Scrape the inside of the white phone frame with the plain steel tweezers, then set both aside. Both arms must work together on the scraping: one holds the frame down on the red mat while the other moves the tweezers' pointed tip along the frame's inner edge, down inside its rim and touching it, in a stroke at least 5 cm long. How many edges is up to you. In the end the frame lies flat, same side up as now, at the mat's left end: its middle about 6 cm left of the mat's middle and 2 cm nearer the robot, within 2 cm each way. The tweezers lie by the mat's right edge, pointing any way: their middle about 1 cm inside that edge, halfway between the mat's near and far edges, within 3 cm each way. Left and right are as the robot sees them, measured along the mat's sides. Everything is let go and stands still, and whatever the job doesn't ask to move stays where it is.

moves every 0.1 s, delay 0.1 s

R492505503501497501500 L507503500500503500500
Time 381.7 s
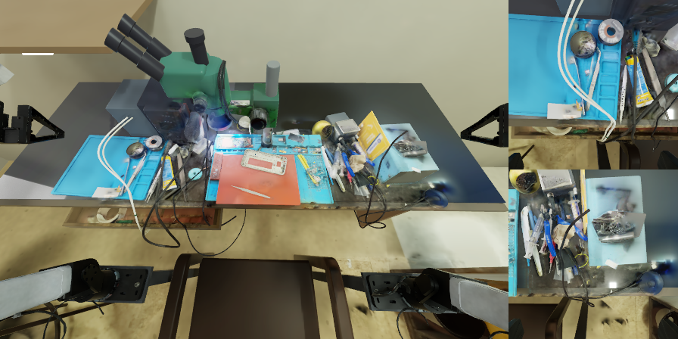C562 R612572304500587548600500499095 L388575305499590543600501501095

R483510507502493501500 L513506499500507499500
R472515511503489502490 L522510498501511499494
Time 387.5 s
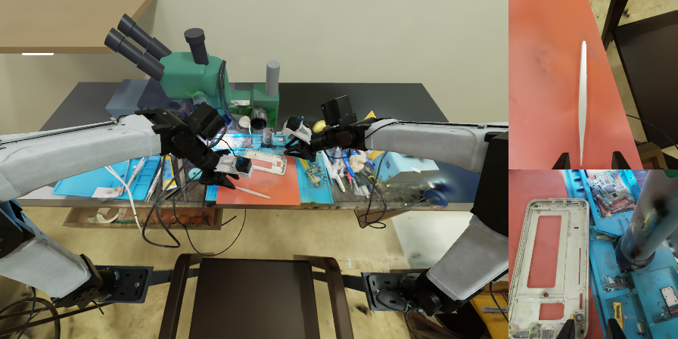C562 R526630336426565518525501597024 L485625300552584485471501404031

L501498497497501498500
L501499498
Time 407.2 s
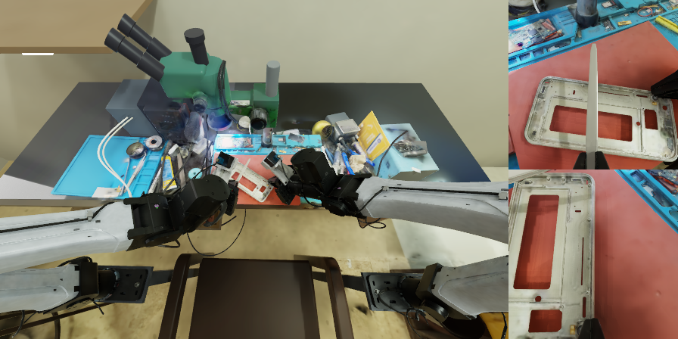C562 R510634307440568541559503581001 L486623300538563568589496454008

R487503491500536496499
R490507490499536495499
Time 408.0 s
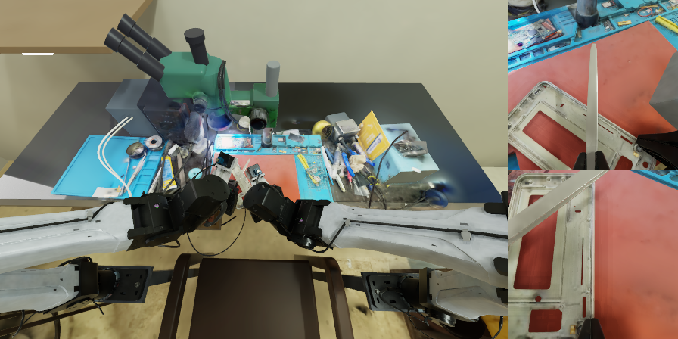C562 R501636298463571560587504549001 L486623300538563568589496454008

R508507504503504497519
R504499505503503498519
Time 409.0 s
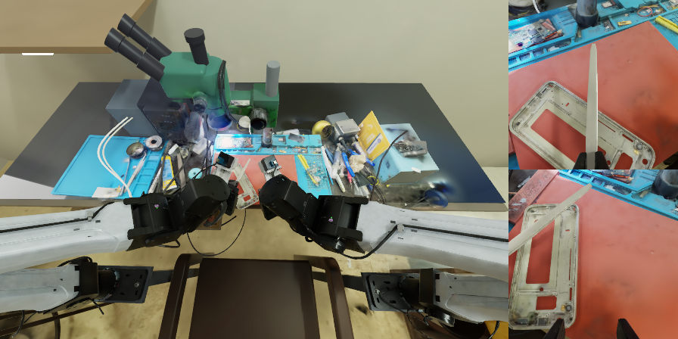C562 R510624297463569562589506546038 L486623300538563568589496454008

R549506488500499493514 L510506502497497502493
R548503489501499494508 L514510503496496503493
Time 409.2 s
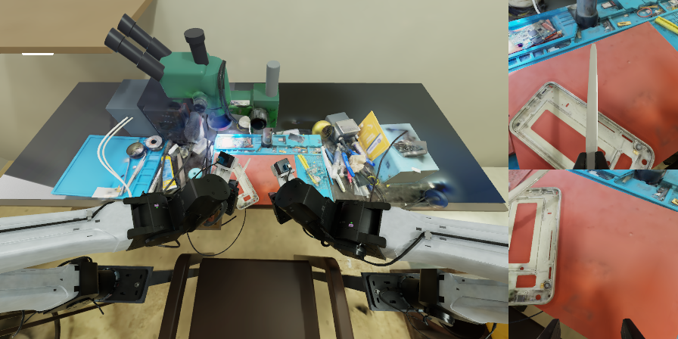C562 R518625295464570562589505546047 L487622301538563568589496454008

R536503492501499494500 L509516501496496504493
R538505492501499494514 L512520502494494506493
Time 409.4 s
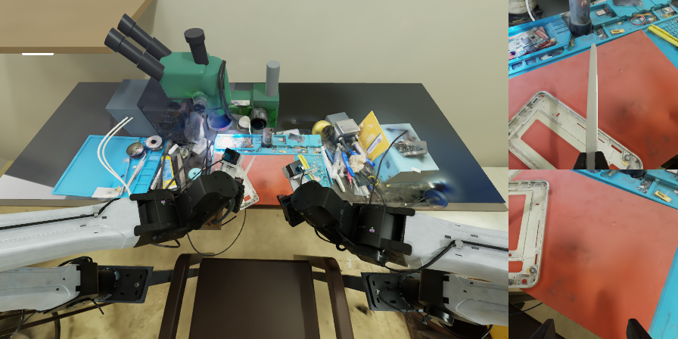C562 R524623293464570562589506546051 L490621301538563568589495455008

R542506491500499494514 L518518504493491506493
R550506488500500493508 L527516506492490506493
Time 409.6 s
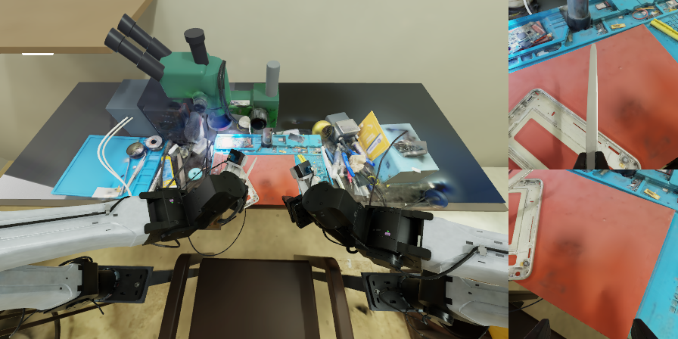C562 R528623292463569562589506546061 L493622302535565567590496456008

R551503488500499494515 L529518506491488506493
R550504487500499494515 L527522506490487508493
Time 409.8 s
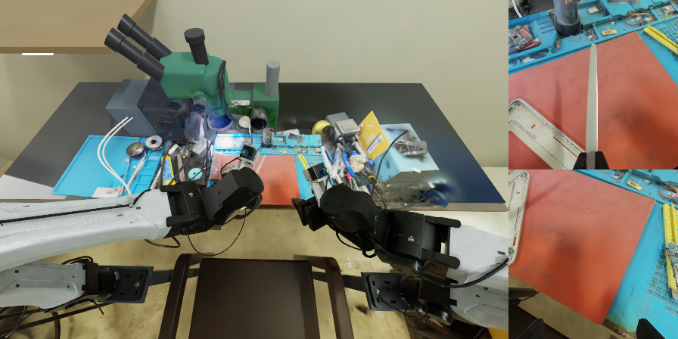C562 R536621291463569562589506545068 L500622304533567566591495460008

R551507487499499493508 L526525506489486510493
R548509486499498492511 L524529505489487511493
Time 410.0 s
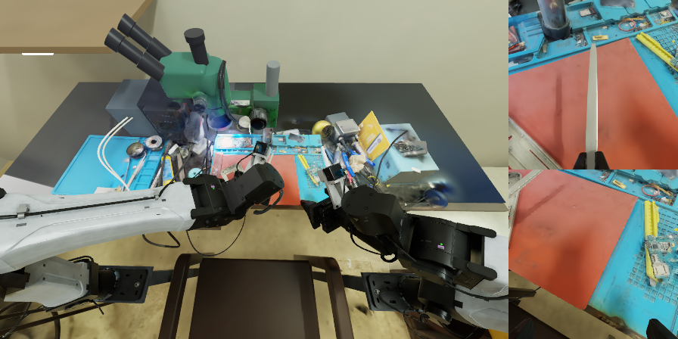C562 R543620289463568563589507545079 L508622306529570565593495464008

R545510486499498492511 L522531504490487511493
R541512486498498491506 L519534502490488511493
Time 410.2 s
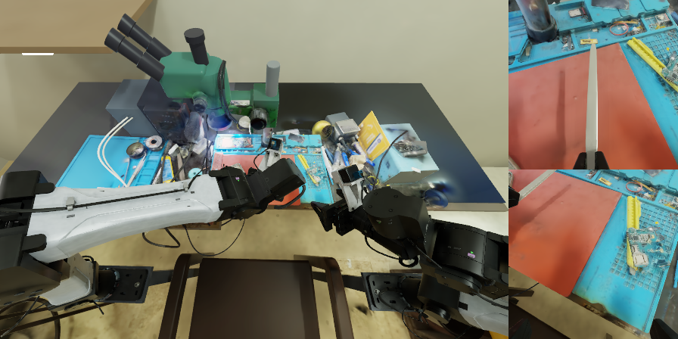C562 R550618288463567564589507544087 L515623308525573564595495469008

R534513488497498491505 L518538502491490511493
R529514490497497491505 L518540502492491511493
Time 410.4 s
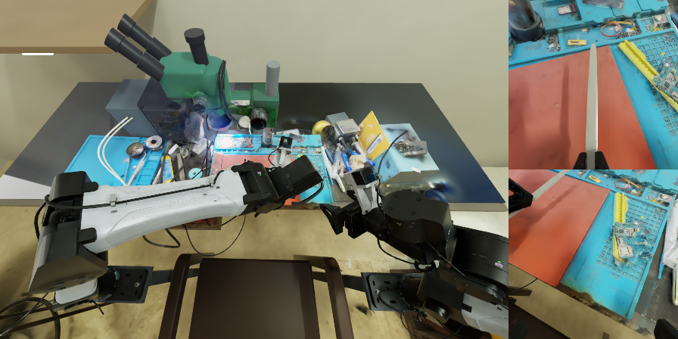C562 R555617287463566565589507544090 L522625309521575562596495473008

R522516491497497491500 L512539501493492511493
R516516492497497492500 L504541499495494510493
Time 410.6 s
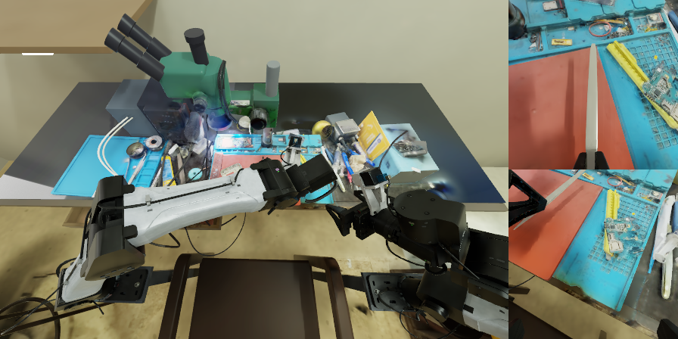C562 R559617286463567565589507544094 L528628311519577561597495476008

R509515494497498492500 L496542498496495509493
R507511497499499494500 L488544496497496509493
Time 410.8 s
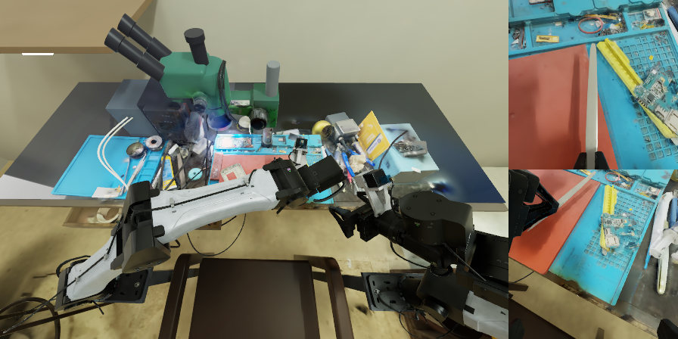C562 R560617285463568564589506545094 L531632311516578560597496478008

R506507499500501495500 L487544497497496508493
R505507500500501495500 L487537497498497507493
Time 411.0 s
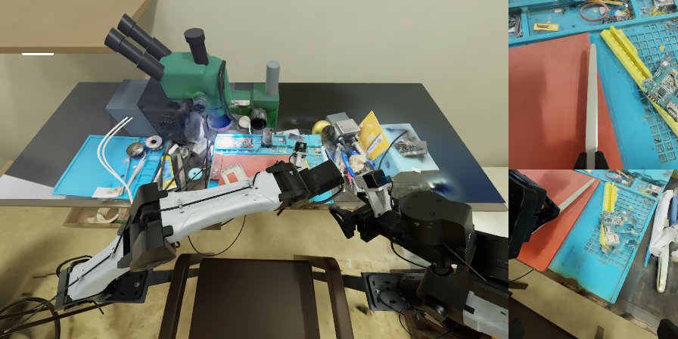C562 R560618285463568563589506545094 L530635310514580559598498479008

R506507500500501495500 L489531498498497506493
R506507500500501495500 L492520499499497504521
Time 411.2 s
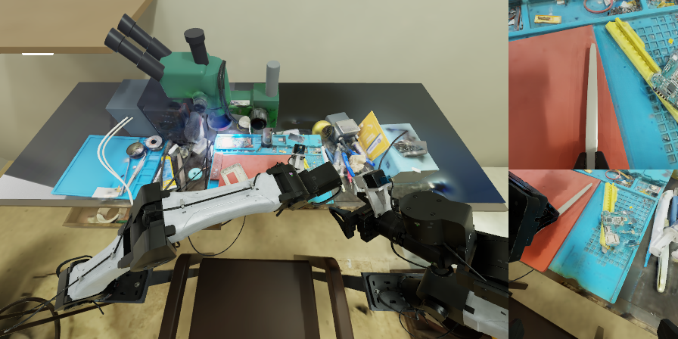C562 R560618285463568563589506545094 L529637310513580558598499479008

R506507500500501495500 L494509500500498502521
R506507500500501495500 L494504500500498503516
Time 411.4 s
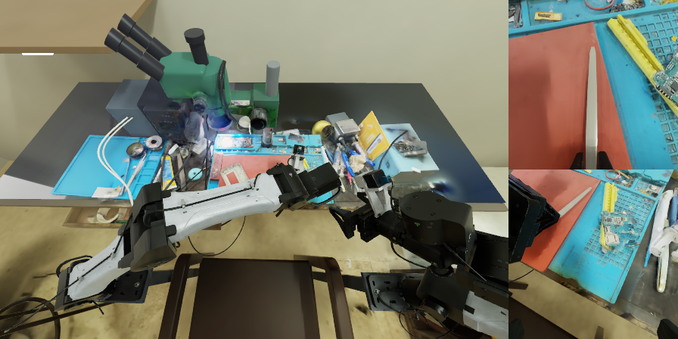C562 R560618285463568563589506545094 L529637310513580558598499479019

R506507500500501495500 L493499500499498504500
R506507500500501495500 L486486496499498505505
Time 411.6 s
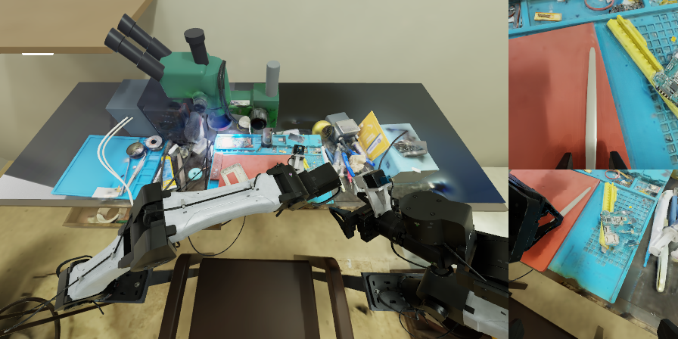C562 R560618285464568564589505545094 L529637310513580558598499479027

R505506500500500496500 L479478492499498505505
R503505500500500497500 L473480489499498506500
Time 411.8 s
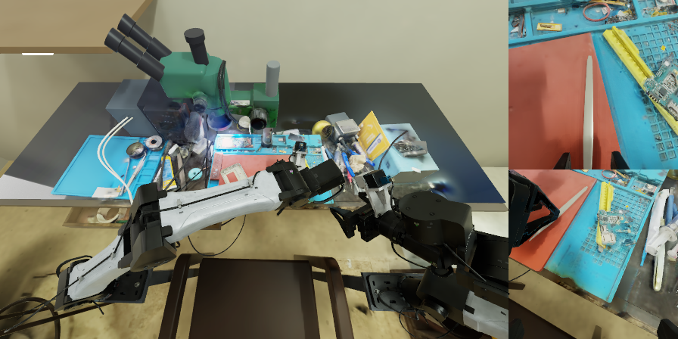C562 R561618286465568564590504544094 L529634310513580559598499479031

R502504499 L465478484499498504513
R501502500 L461477481501497501513
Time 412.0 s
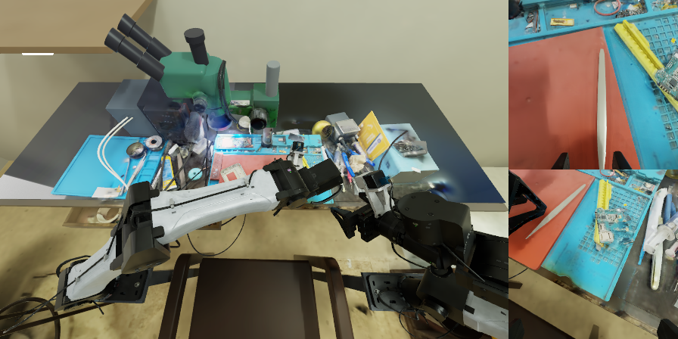C562 R562618285466569564590503544094 L526631308511581558598502479035

L458481478501497500507
L461483479502497498513
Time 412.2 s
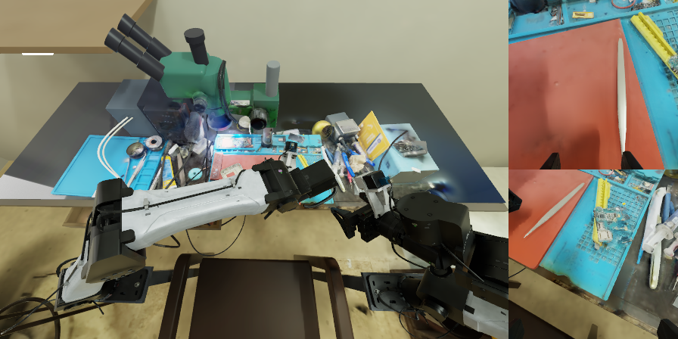C562 R562619285467569564590502544094 L519628305509582557598503479044

L463485481502498497513
L462488481502497498506
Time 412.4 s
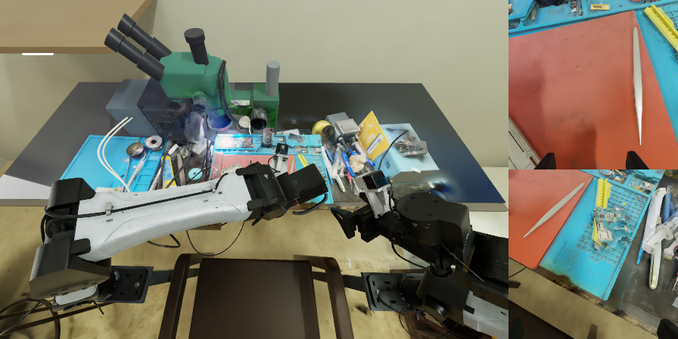C562 R562619285467569564590502544094 L513625301510581557598503479053

L472491488501497498500
L472492487501497499512
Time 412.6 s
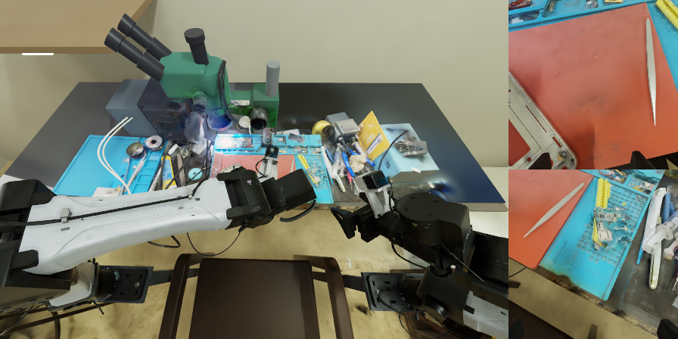C562 R562619285467569564590502544094 L507622297510581557598502479057

L468493485501497499512
L458494480501497501507
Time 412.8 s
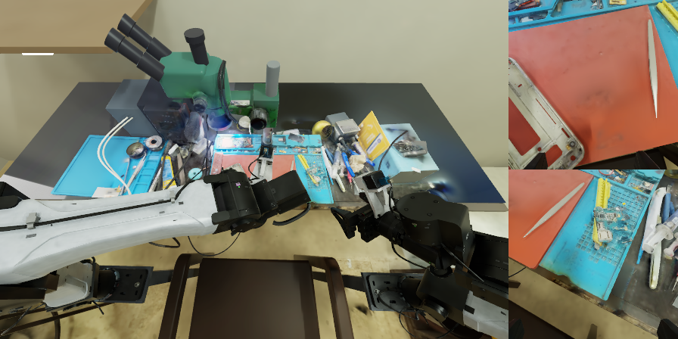C562 R562619285467569564590502544094 L504620295512581558598501479065

L468493485
L469491486501497500513
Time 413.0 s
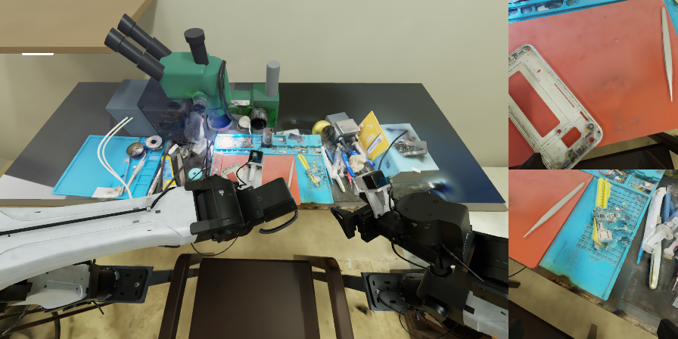C562 R562619285467569564590502544094 L498619292511581558598501479068

L465494485501497501513
L455497480500497503506
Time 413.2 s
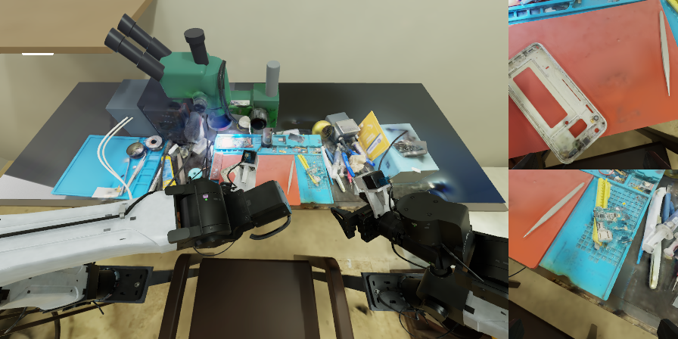C562 R562619285467569564590502544094 L495616290513580558598499479077

L463497484500498503500
L466496486500497503510
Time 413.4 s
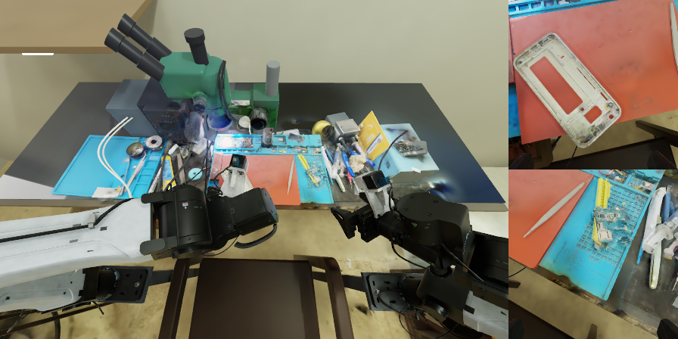C562 R562619285467569564590502544094 L490615286513580558598499479081

L469500488500497503510
L467504488500497505506
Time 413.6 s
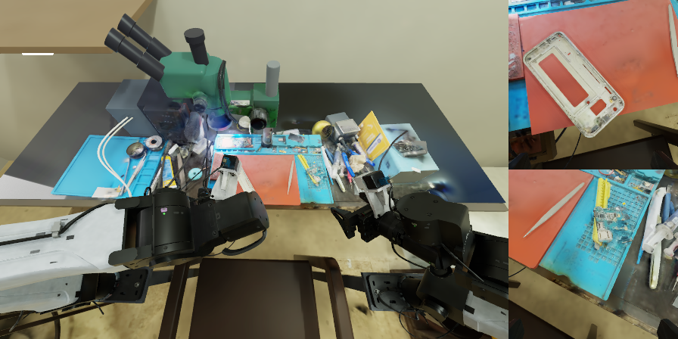C562 R562619285467569564590502544094 L487612285515580558598498479087

L469504489500497505500
L473503491500497504500
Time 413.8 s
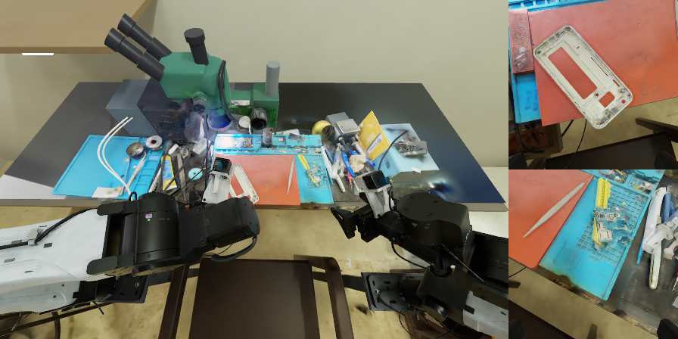C562 R562619285467569564590502544094 L484612283514580558598498479090

L477505493500497505500
L478505494500497505500
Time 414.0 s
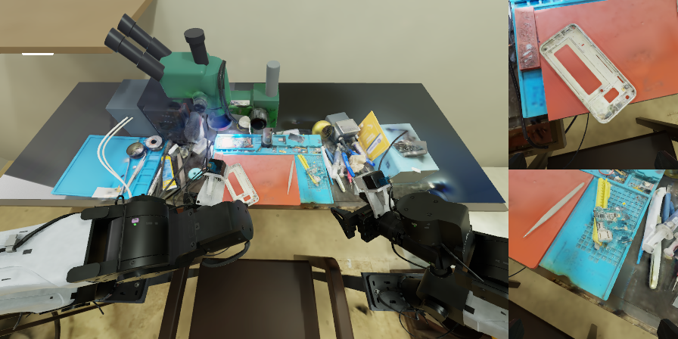C562 R562619285467569564590502544094 L481611281514580558598497479090

L480506495500498505500
L479506495500498505500
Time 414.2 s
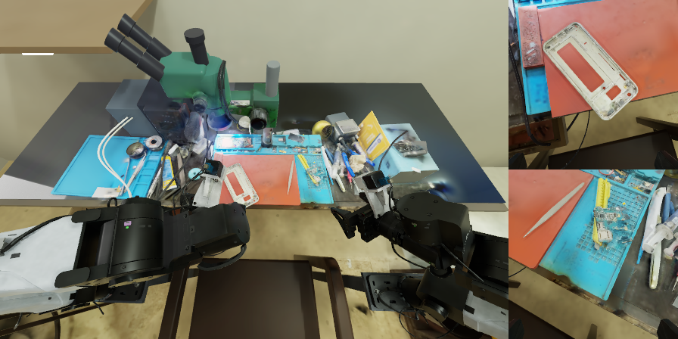C562 R562619285467569564590502544094 L480610281514580558598498479090

L479505495500498504500
L479505495500497504500
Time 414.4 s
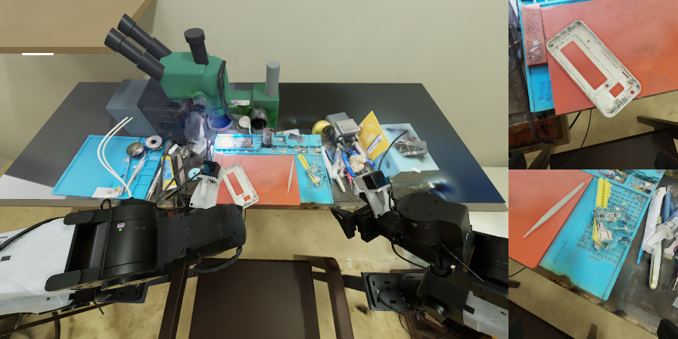C562 R562619285467569564590502544094 L479610280514580558598498479090

L482506496500497504500
L485508497500497505500
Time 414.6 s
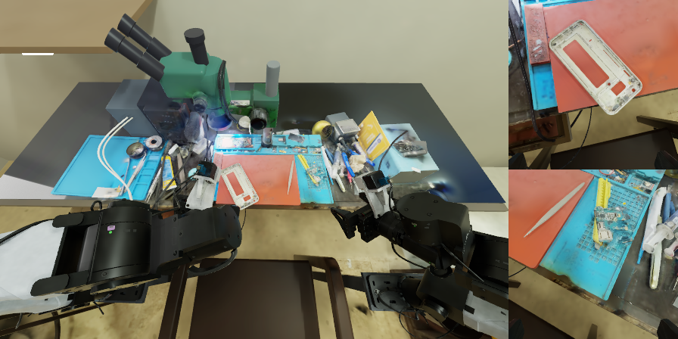C562 R562619285467569564589502545094 L478609279515580558598497479090

L486509499500498505500
L486509499500498505500
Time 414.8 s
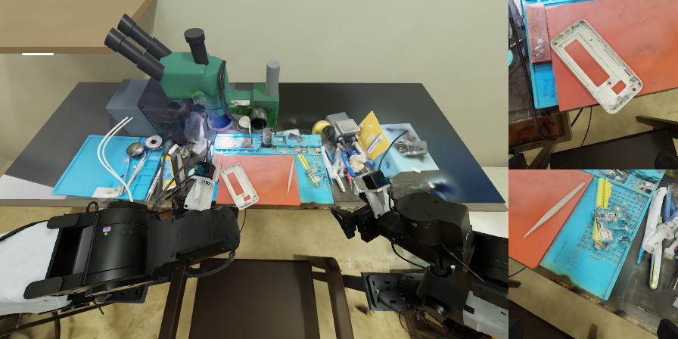C562 R562619285466569564589502545094 L478609279515580558598497479090

L487509499500498505500
L488509499500498505500
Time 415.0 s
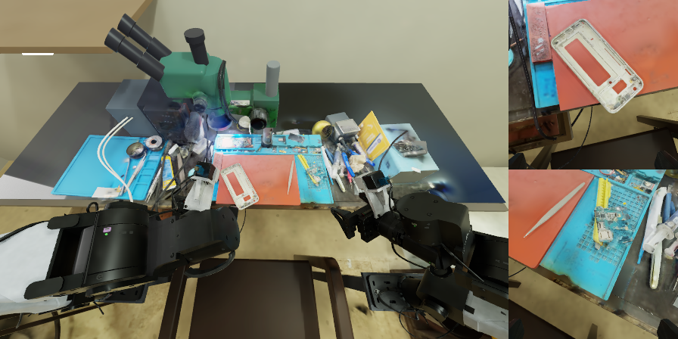C562 R562619285466569564589502545094 L477609279514580558598497480090

L489507500500498504500
L493504500500498503500
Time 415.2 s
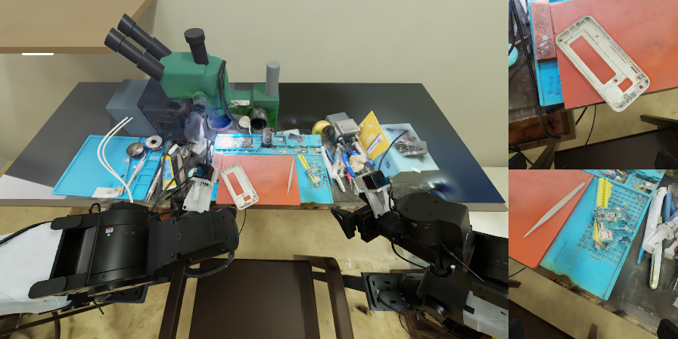C562 R562619285466569564589502545094 L476610279512580558598499480090

L496502500
hold
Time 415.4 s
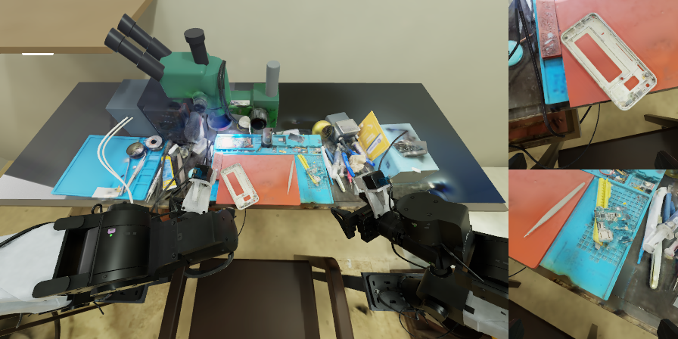C562 R562619285466569564589502545094 L474611279510581558598501481090

hold
hold
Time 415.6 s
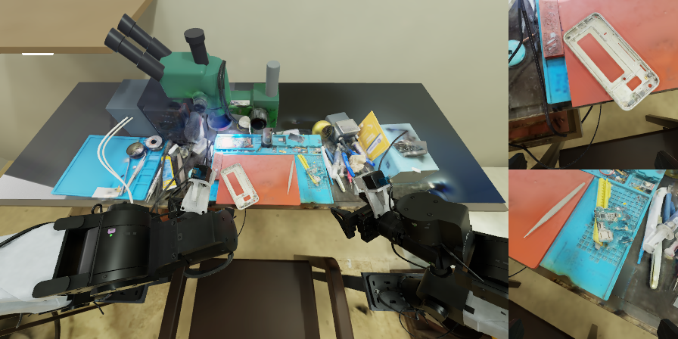C562 R562619285466569564589502545094 L474611279510580559598501482090

hold
hold
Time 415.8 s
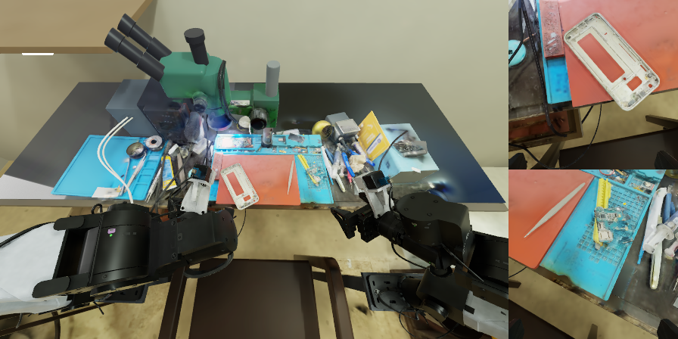C562 R562619285466569564589502545094 L474611279510580559598501482090

hold
hold
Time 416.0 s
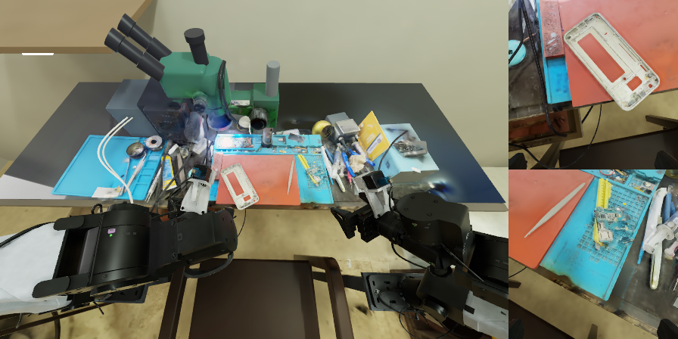C562 R562619285466569564589502545094 L474611279510580559598501482090

hold
hold
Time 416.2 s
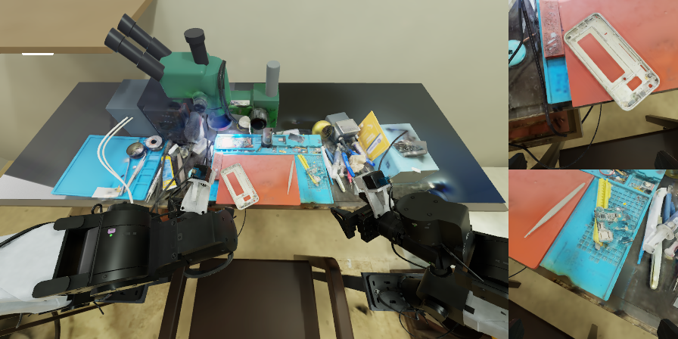C562 R562619285466569564589502545094 L474611279510580559598501482090

hold
hold
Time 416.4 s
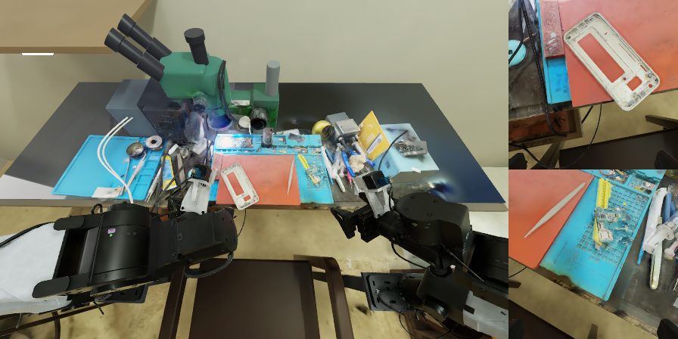C562 R562619285466569564589502545094 L474611279510580559598501482090

hold
hold
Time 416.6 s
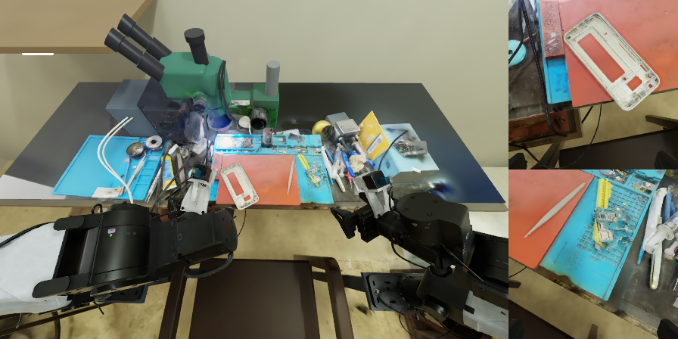C562 R562619285466569564589502545094 L474611279510580559598501482090

hold
hold
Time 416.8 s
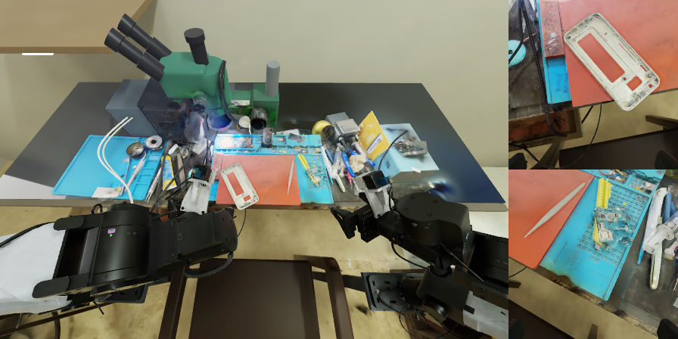C562 R562619285466569564589502545094 L474611279510580559598501482090

done
